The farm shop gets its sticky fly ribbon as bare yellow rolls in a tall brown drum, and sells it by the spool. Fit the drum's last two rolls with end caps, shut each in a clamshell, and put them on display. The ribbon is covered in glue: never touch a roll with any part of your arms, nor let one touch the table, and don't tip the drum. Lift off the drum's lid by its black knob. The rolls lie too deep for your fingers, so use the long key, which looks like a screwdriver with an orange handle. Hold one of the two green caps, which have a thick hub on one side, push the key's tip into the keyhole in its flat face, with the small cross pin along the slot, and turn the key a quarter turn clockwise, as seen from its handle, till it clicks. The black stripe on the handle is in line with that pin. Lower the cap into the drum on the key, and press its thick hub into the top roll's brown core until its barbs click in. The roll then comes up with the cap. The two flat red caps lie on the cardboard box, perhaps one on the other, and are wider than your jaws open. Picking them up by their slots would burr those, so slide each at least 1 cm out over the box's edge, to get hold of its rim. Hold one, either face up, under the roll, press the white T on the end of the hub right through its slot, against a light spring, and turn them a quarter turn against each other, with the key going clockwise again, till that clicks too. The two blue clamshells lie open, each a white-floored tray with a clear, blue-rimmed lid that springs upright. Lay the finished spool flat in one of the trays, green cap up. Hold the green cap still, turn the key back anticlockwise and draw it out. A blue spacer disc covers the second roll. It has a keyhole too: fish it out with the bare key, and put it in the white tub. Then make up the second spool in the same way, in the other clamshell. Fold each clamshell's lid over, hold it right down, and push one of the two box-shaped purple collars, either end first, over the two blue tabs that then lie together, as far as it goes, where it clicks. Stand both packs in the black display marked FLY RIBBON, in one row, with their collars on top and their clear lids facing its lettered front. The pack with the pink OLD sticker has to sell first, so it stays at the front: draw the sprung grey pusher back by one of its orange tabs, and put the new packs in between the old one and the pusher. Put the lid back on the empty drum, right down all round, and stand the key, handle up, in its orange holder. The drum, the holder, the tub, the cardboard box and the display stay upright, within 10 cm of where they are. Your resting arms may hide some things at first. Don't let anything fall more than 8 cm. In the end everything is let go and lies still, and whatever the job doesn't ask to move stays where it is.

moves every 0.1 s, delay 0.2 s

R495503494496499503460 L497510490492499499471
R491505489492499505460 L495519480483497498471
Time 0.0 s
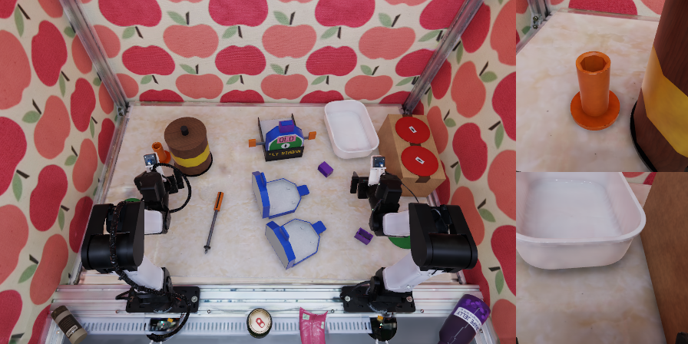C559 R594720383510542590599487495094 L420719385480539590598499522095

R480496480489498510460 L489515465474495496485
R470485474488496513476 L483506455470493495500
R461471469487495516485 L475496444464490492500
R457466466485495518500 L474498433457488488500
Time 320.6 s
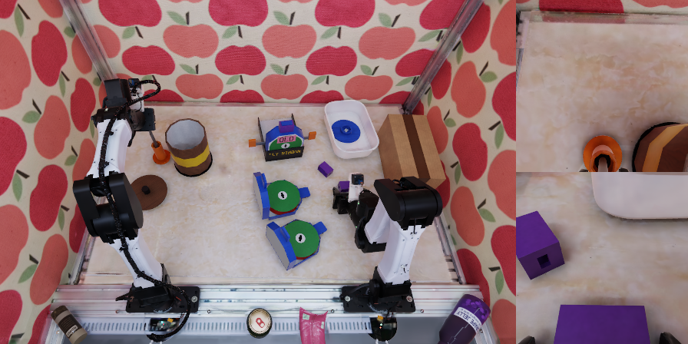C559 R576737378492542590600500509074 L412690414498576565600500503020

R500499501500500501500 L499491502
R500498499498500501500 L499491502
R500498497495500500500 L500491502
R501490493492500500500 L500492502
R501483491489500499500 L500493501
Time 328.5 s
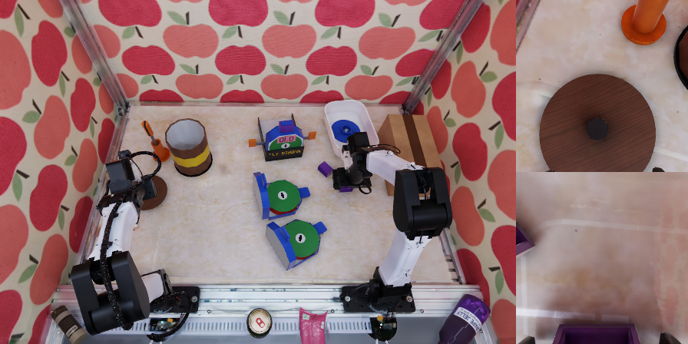C559 R577737379498598518600501507074 L409711367481576562596500529058

L500502498
L500501498
hold
hold
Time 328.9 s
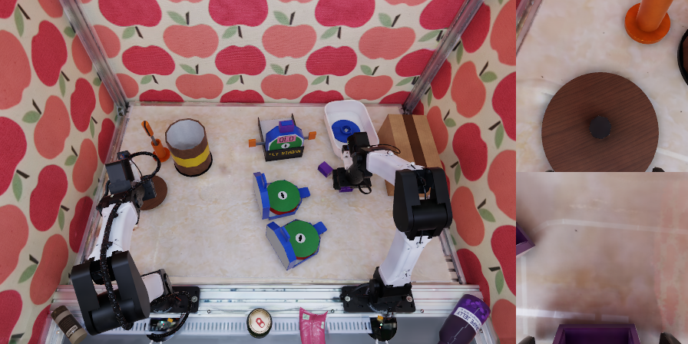C559 R577737379498598518600501507074 L409712367481576562595500530058

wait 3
L499503504501501500489
L497505509503501501489
L495515517505501502494
L494524524505501502500
L493532525504501501500
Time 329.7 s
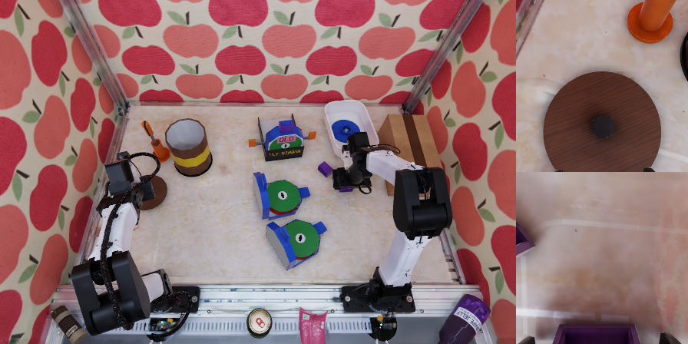C559 R577737379498598518600501507074 L408713367480576562595500531048

L494528524505501501500
L494520523506501502500
L495513521506501502500
L496510518505501502500
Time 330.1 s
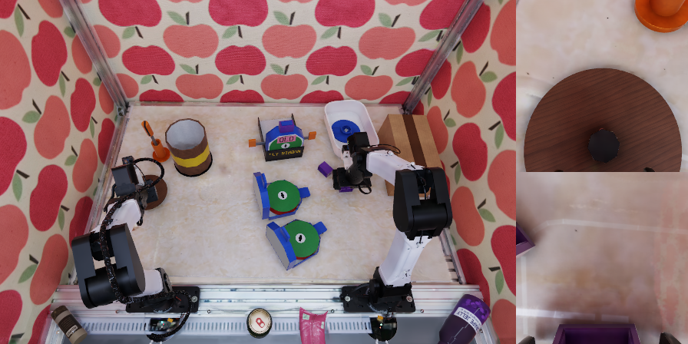C559 R577737379498598518600501507074 L407725370481577561595500531048

L497510514504501501500
L499510510
L500510507501501500500
L500508507
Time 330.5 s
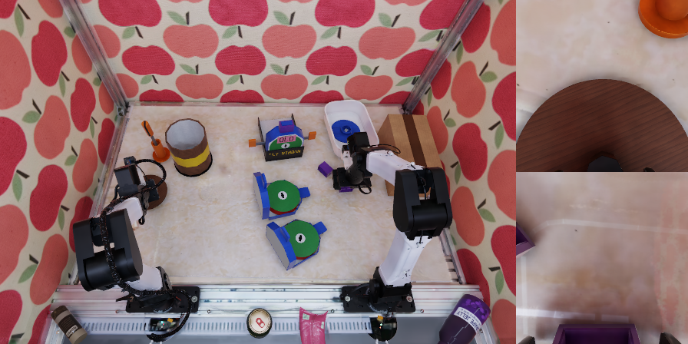C559 R577737379498598518600501507074 L406729373480576562595500531048

L500509506
L500510504499501500500
L501510503
L501508503
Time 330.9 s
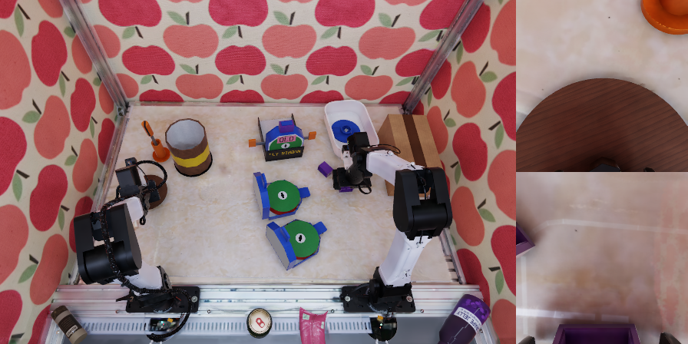C559 R577737379498598518600501507074 L406731374480576562595500531048

L501505504
L501504504
L501503504
L501504504
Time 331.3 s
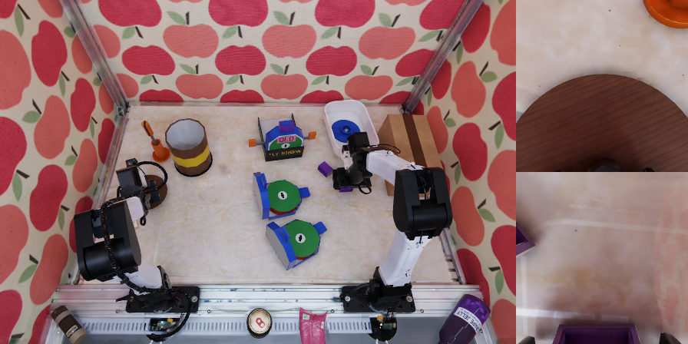C559 R577737379498598518600501507074 L406733374481577561595500531048

L501504503
L501503503
L501500503
L501500502
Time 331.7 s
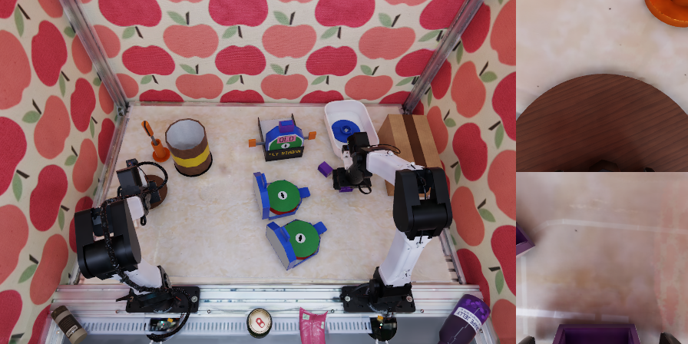C559 R577737379498598518600501507074 L406734374481577561595500531048

hold
hold
hold
hold
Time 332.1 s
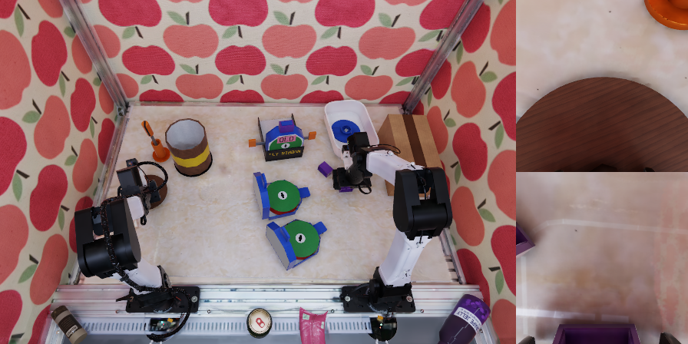C559 R577737379498598518600501507074 L406734375480576562595500531048

R500500500500500500460 L500500500500500500460
R500500500500500500460 L500500500500500500460
R500500500500500500460 L500500500500500500472
R500500500500500500460 L500500500500500500478
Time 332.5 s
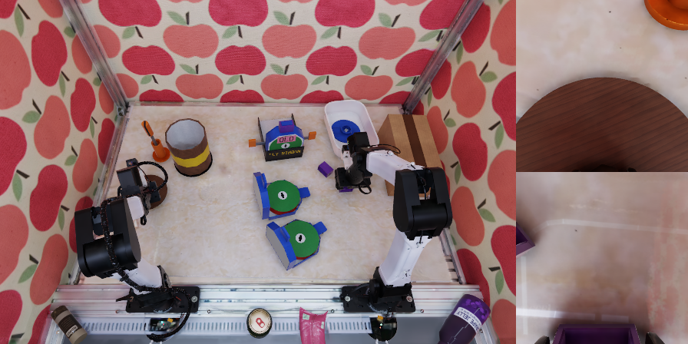C559 R577737379498598518600501507051 L406734375480576562595500531026

R500500501500500500460 L500500500500500500478
R500500500500500500460 L500500500500500500478
hold
hold
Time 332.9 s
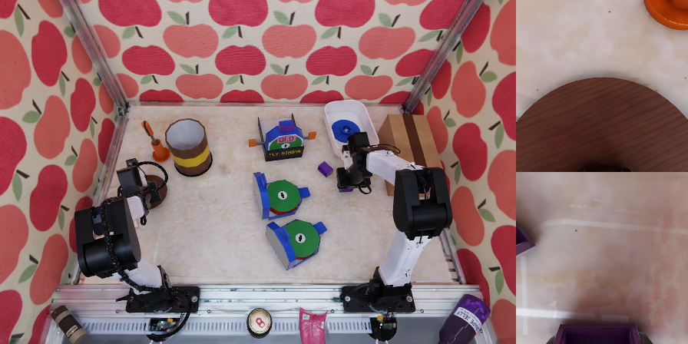C559 R577737379498598518600501507045 L406734375481576562595500531023

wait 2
L501498497498500500490
L502497495497500499490
L504487492496501499490
L506477489495502498490
L515459485497505499490
L523442485500508500490
L531431484503510500490
L535429482503512500490
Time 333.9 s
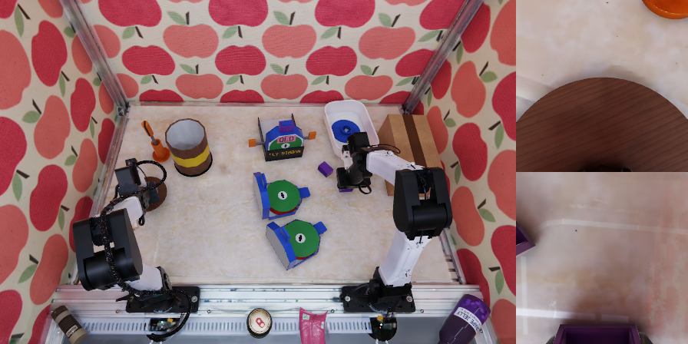C559 R577737379498598518600501507045 L407728371482579559596500529023

L535433482503511500490
L535436483503511500490
L536440496505511500490
L536443508507511500490
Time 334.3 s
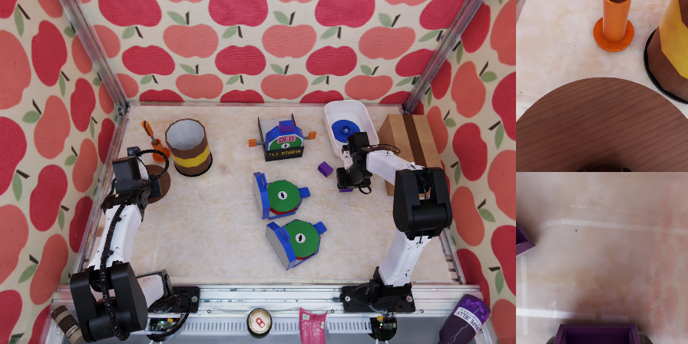C559 R577737379498598518600501507045 L417705368487573567598501518023

L537452527508511500490
L537458541508510499490
L533469547507509499490
L530472548508507499490
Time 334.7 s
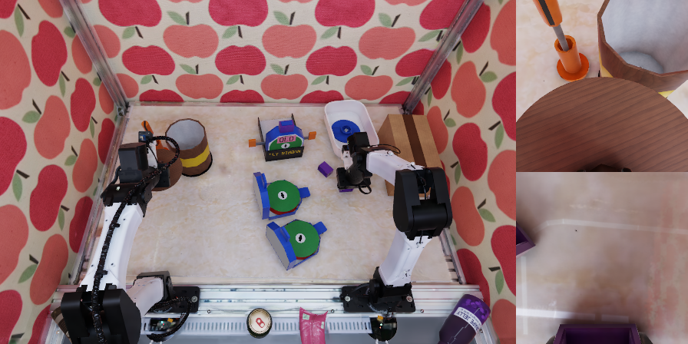C559 R577737379498598518600501507045 L430690372497568573600501503023

L521473537508504499490
L515473529508502498490
L507475518508500498490
L503477511507499498490
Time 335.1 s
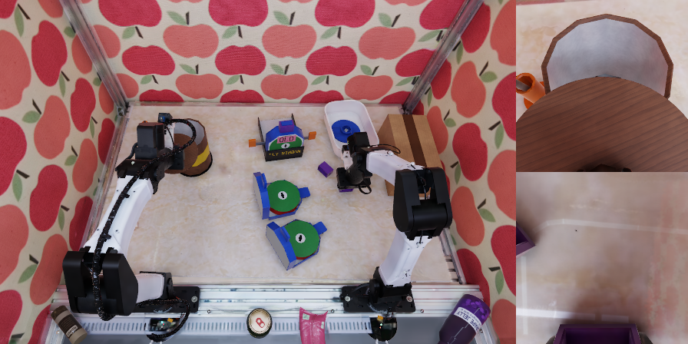C559 R577737379498598518600501507045 L439688384505569572600501493023

L502480507506499499490
L502480507506499499490
L501480507506499499490
L501480507506499498490
L501483506505499499490
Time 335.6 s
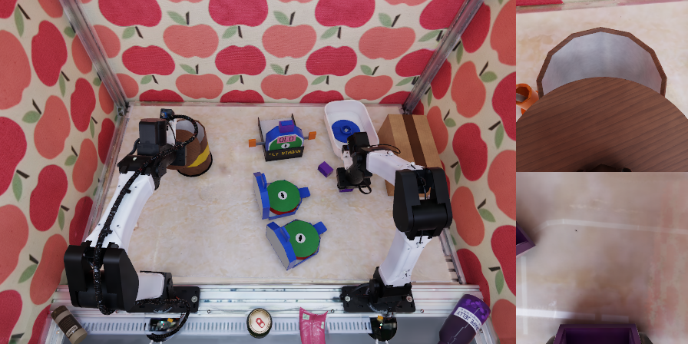C559 R577737379498598518600501507045 L440686386505568573600501492023

L500489504504499499490
L500495501
L500497500
hold
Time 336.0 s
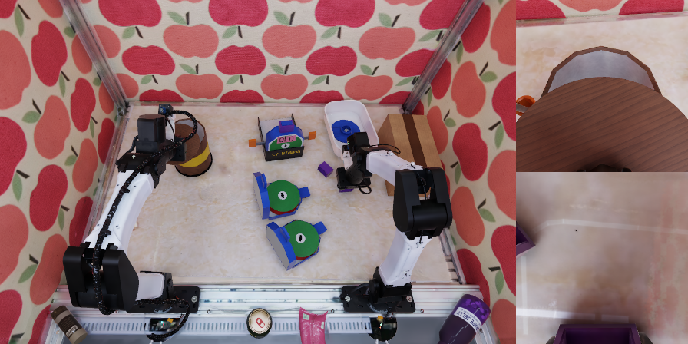C559 R577737379498598518600501507045 L441682388505565576600500493023

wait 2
L500499503
L501499508
L501500518501500500490
L502503527
L503508537
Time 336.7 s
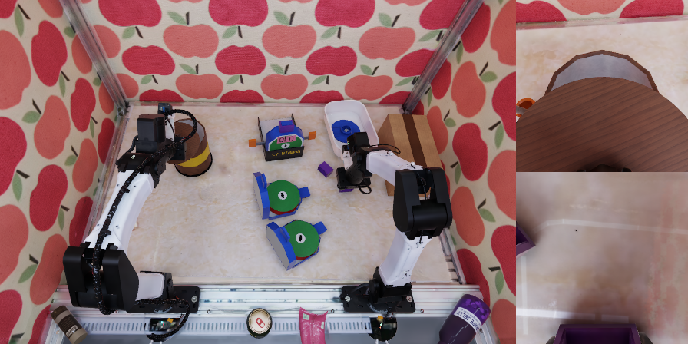C559 R577737379498598518600501507045 L441681389505564577600500493023

L503512542
L503511544500500501490
L503510543
L502511530
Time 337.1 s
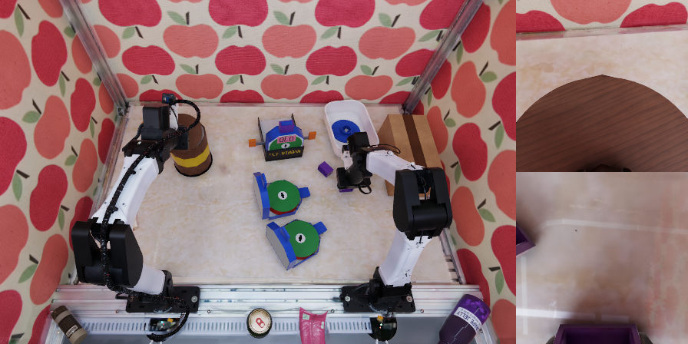C559 R577737379498598518600501507045 L442684400505564577600500493023

L502513518
L501517508
L500521504
L500526499
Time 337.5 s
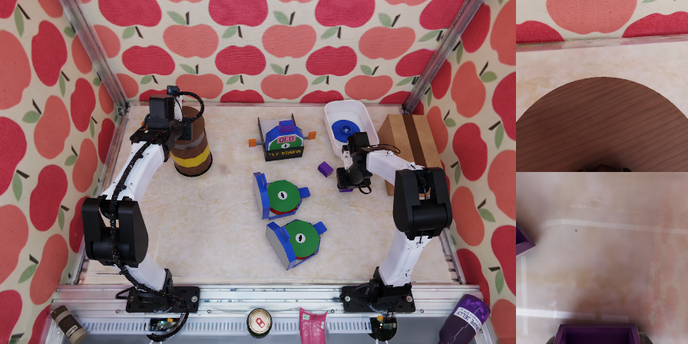C559 R577737379498598518600501507045 L442686409505563578600500494023

L499530494496501501490
L499526490495501501490
L499520487495501501490
L499518486494501501490
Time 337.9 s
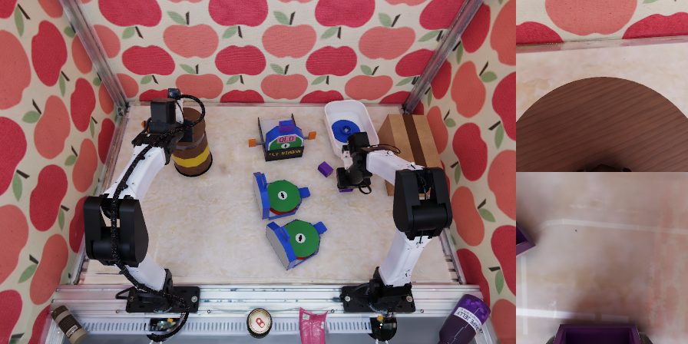C559 R577737379498598518600501507045 L442689409505562578600500494023

L499516484493501501490
L499512486494501501490
L499513487490501501490
L499516489486501501490
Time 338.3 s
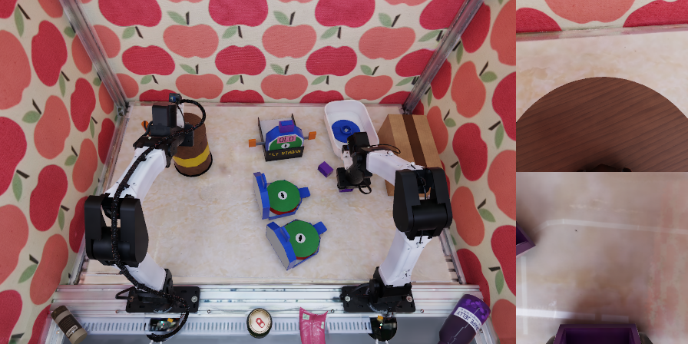C559 R577737379498598518600501507045 L442692407505564577600500494023

L499515490486501501490
L499517493486501501490
L499522495485501501490
L499521497487501501490
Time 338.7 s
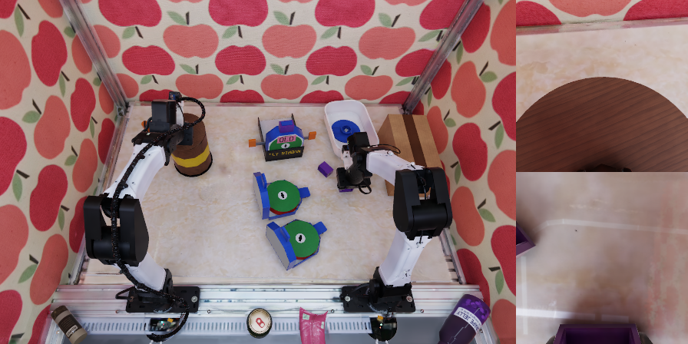C559 R577737379498598518600501507045 L442691407504568573600500494023

L499517498489500501490
L499515496492500501490
L499514495493501501490
L500514495493501500490
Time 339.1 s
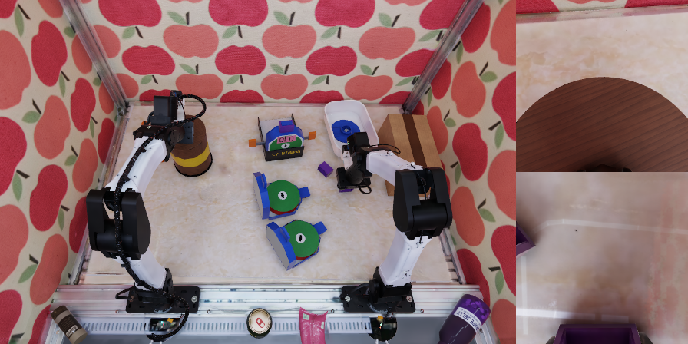C559 R577737379498598518600501507045 L442693407504572569600501494023

L500514495494501500490
L500514496494501500490
L499514496494501501490
L499512496495500501490
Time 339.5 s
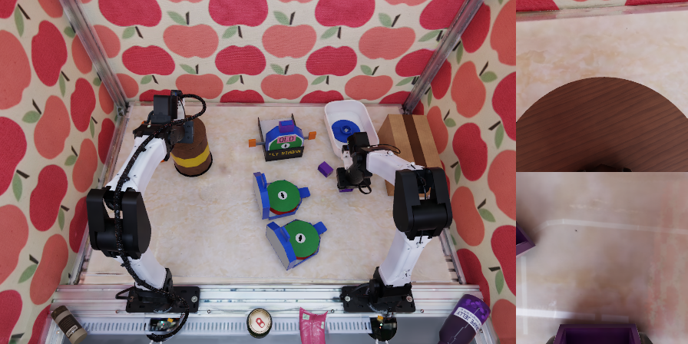C559 R577737379498598518600501507045 L442693407504573568600501494023

L499508496496500501490
L499506496497500500490
L499506496497501500490
L500506496
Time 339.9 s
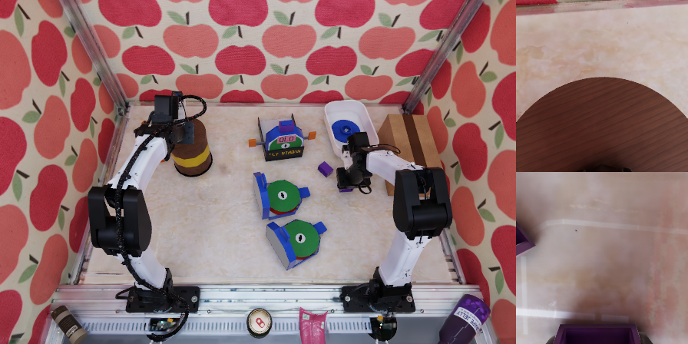C559 R577737379498598518600501507045 L442695407504575566600501493023

L501506496
L501506496
L500506496
L500506496
L501505496
L501505496
L500505496
L500505496
L500505496
L501504497
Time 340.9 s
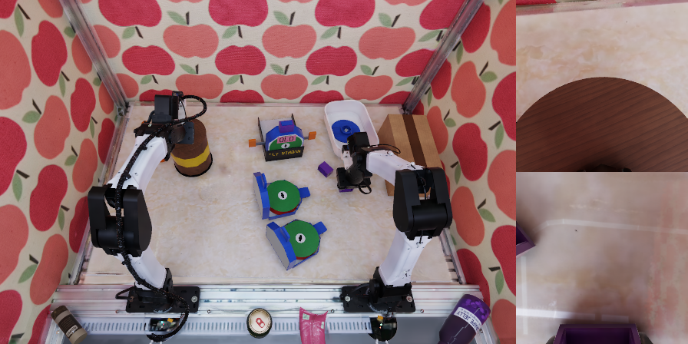C559 R577737379498598518600501507045 L442695407504575566600501493023

L500504497
L500504498
L500503498
L500503499
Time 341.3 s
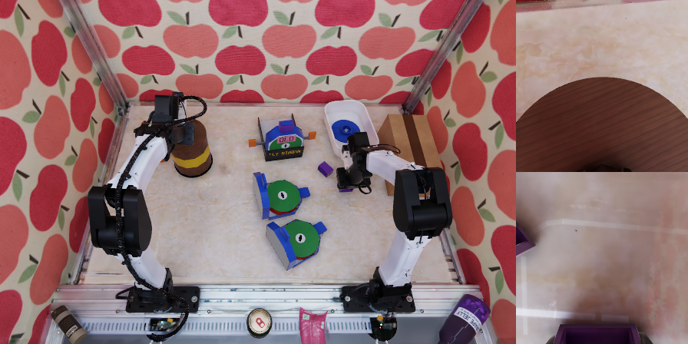C559 R577737379498598518600501507045 L442695407504576565600501492023

L500501499500500500529
L500500500500500500529
L500500499500500500525
L500496503
L500494501
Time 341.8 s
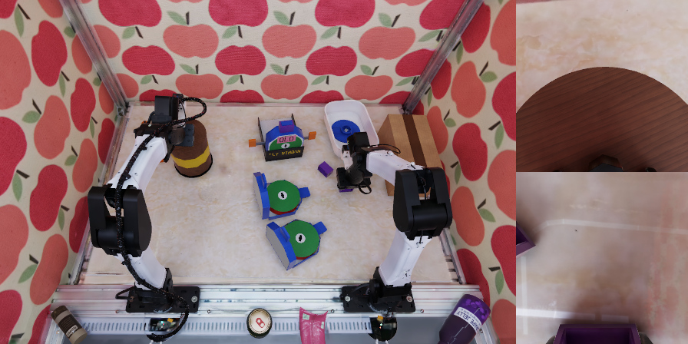C559 R577737379498598518600501507045 L442697405504577563600501492050

L500492499501500500500
L500485496
L499478492499500500500
L500464486
L500450483502502500500
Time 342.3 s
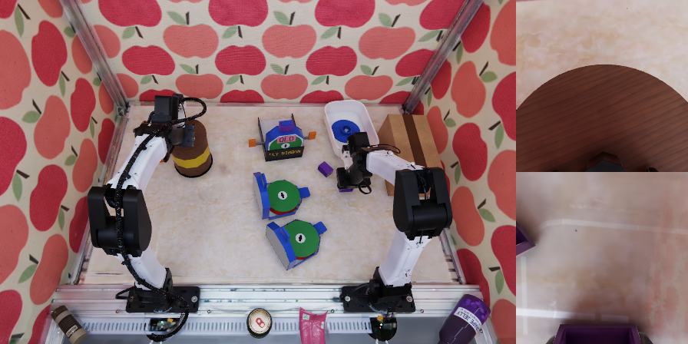C559 R577737379498598518600501507046 L442697405504578562600501492051

L506440480506507500500
L512431479511512499500
L526442476513524499500
L536457474513533498500
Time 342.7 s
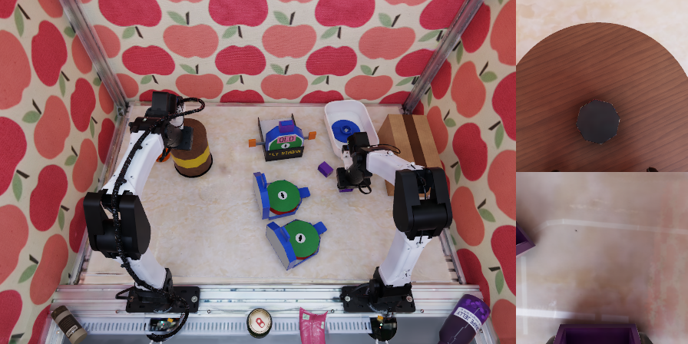C559 R577737379498598518600501507046 L442692396506585553599500489051

L549479471513543497460
L557497466513549497460
L561505464514552495467
L562502467518553492488
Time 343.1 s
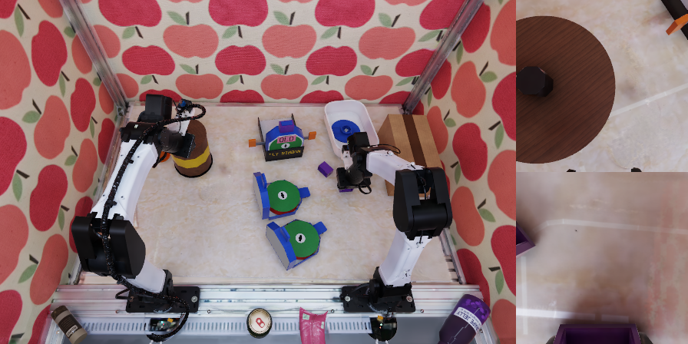C559 R577737379498598518600501507046 L452687384524584549592497460023

L562498471522552489500
L562498472524550486500
L558497475524545485500
L552496478523539484500
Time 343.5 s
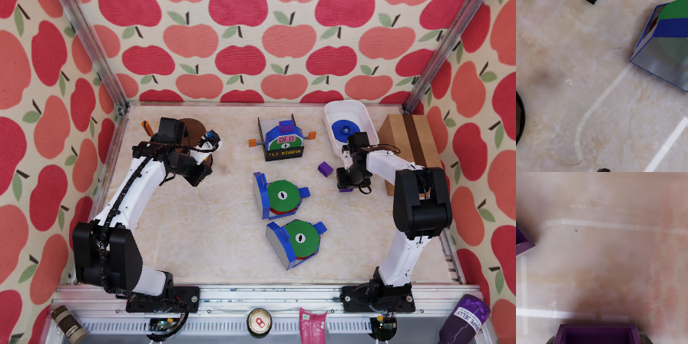C559 R577737379498598518600501507046 L468697367550581529561490422000

L539491488521528486500
L529488495518519489500
L519482505516511491500
L514479510515507492500
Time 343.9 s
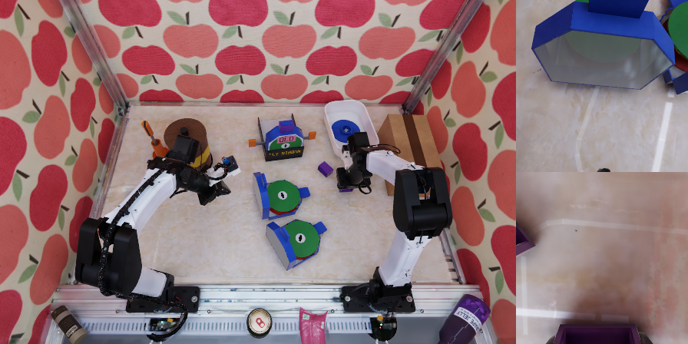C559 R577737379498598518600501507046 L480705356566574512530489405000

L510479512514504493500
L509480512513503493500
L509481512512502494500
L508480511512502494500
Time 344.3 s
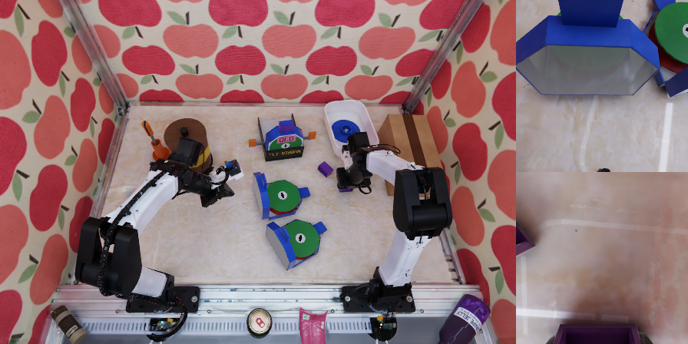C559 R577737379498598518600501507046 L482705355568572511524491403000

L507482510511502495500
L506486508508501496500
L504493506505501498500
L502497505
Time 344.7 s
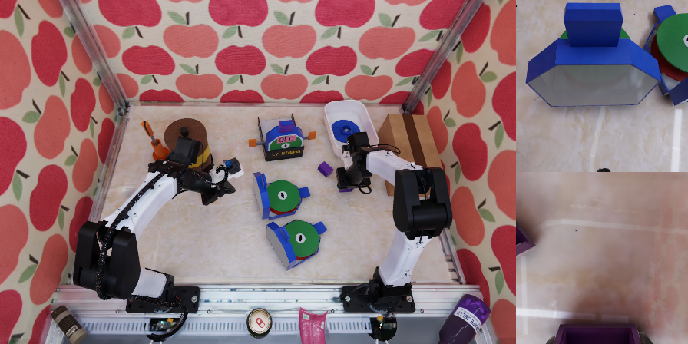C559 R577737379498598518600501507046 L483701356571569515522497403000

L500499503
hold
hold
hold
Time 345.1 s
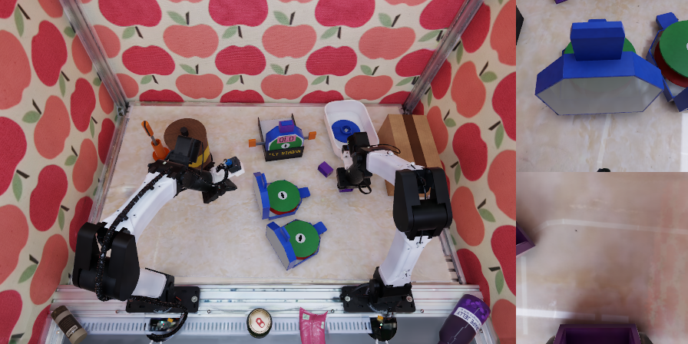C559 R577737379498598518600501507046 L484700357573567516522500402000

R500496498499500500490 L504501505500498500500
R501493495498501500490 L508503509501497500500
R501483494497502500490 L518508511501496499500
R501472494498504500490 L525515513500495500500
R497466497499515501490 L529520513498494501500
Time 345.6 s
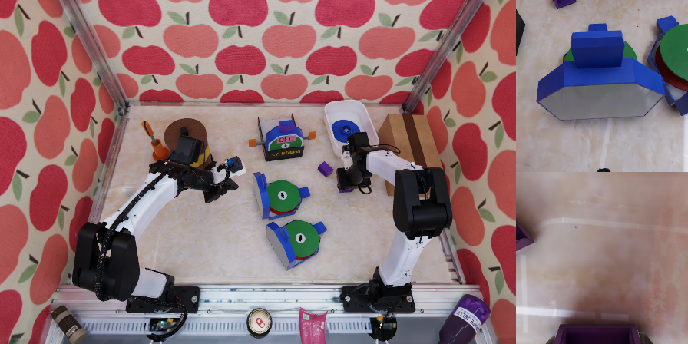C559 R577737378498599516600500507046 L486699358574566517521502402000

R494464497499525501490 L530521513497494502500
R487476495498540502490 L529516515498493501500
R480488492496550502490 L528511516500493501500
R476496489495557502490 L529507519501493499500
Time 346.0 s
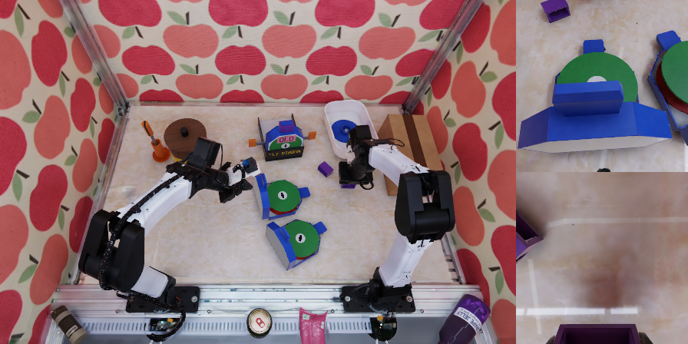C559 R576728379500599516600501493046 L497703359575565515520501402000

R476499490496561501490 L531504521503494498500
R478504490496563499490 L532504523504494497500
R479508489496564498490 L532506523504495496500
R479509490498562497490 L530510522504495496500
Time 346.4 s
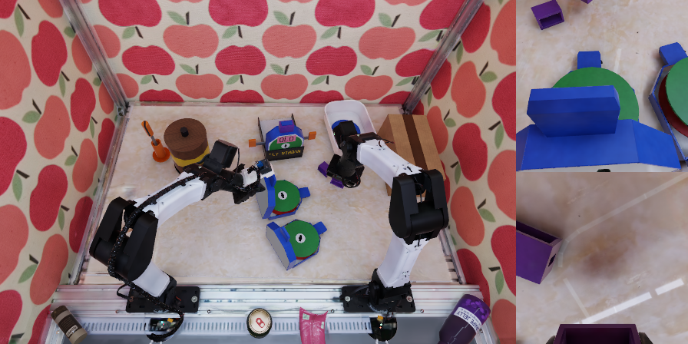C559 R568725378504599513585503447046 L506707360575564515520499402000

R479508491501561496490 L529513521504495496500
R483512494502548496490 L527516520504495496500
R488517497502535496490 L525518520505495496500
R497522498500521496490 L521523518504495496500
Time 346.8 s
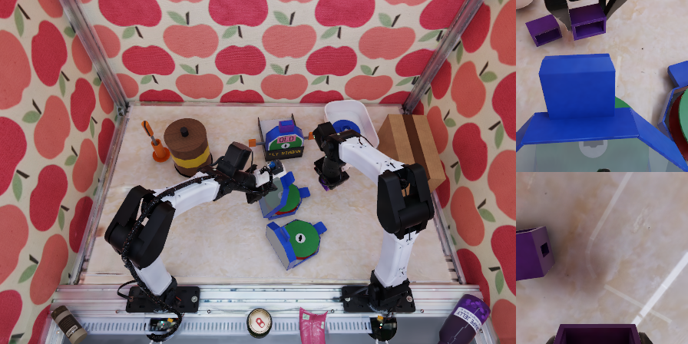C559 R558726376510599508544503410046 L516711362578561515520499402000

R501525500500510496490 L517527516504495496500
R503521500499505497490 L510529513503495497500
R504519497498502496490 L504531510502495498500
R503516493497502496490 L500530508501495500500
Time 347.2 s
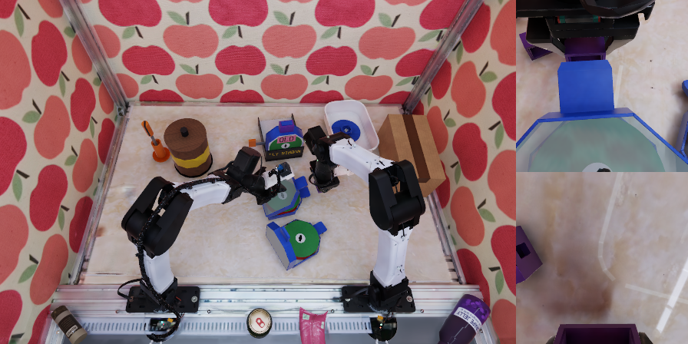C559 R556731376513599507525504403046 L523718365581557516519500402000

R502514490496502496490 L499529506500495501500
R498513489496502496490 L498526504499495502500
R494512488496501496490 L496523502498495502500
R495512489496500496490 L495520501498495503500
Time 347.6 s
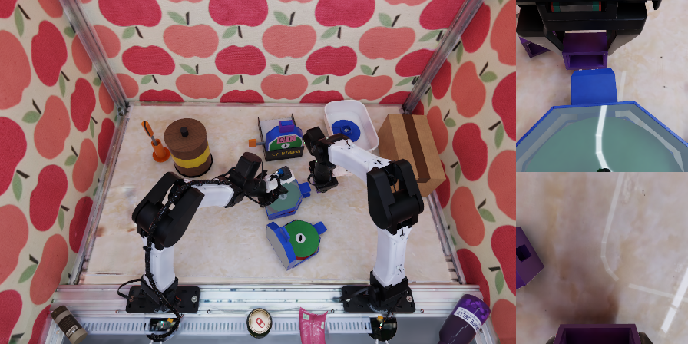C559 R555732377512599508523505403046 L524724366582554517520502402000

R496511490497500496490 L494519501497496504500
R501510492497500496490 L494518501497496504500
R503509493497501496490 L494517501497496504500
R504510494497500496490 L494517501497496504500
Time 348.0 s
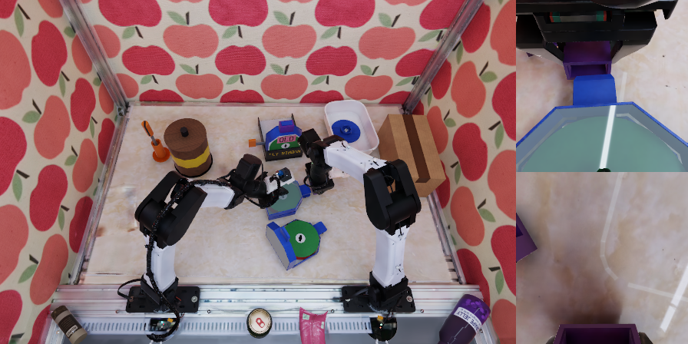C559 R552733376512599507524504403046 L525725366583554518520502402000

R504509494497500496490 L494516501497496504500
R504509494497500496490 L494516501497496504500
R504509494497500496490 L494515501497496504500
R504509494497500496490 L495512501498496503500
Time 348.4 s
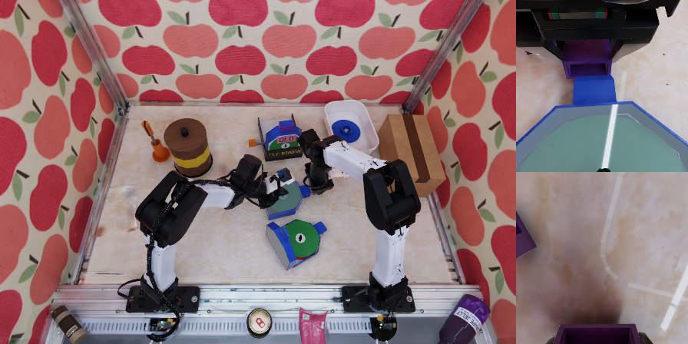C559 R552733376513599507523504403046 L525726366582554518520502402000

R504506495498500497490 L495510500498497503500
R503503496 L495510500498498503500
R502501497 L496509499498498503500
R501500498 L496509499498499503500
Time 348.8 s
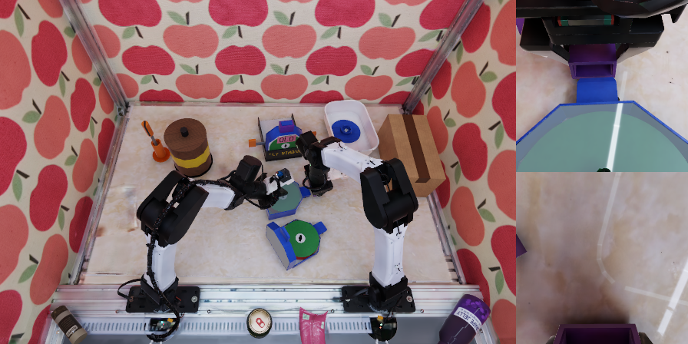C559 R552735375515599506524502403046 L524727367582554519521501402000

L496509499498499503500
L496509499498499503500
L496509499498499503500
L496509499498499503500
